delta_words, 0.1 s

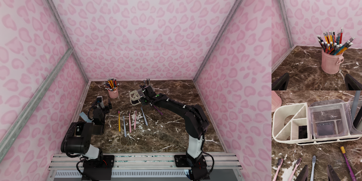R 62 767 527, -26 79 56, 93 5 35, 32. L -265 731 501, -12 6 99, 99 2 12, 92. Camera 889, -1 77 63, 100 1 0

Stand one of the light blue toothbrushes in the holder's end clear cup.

R left 3 down 53 near 54 tipnear 19 cw 5 tipright 9 open 1
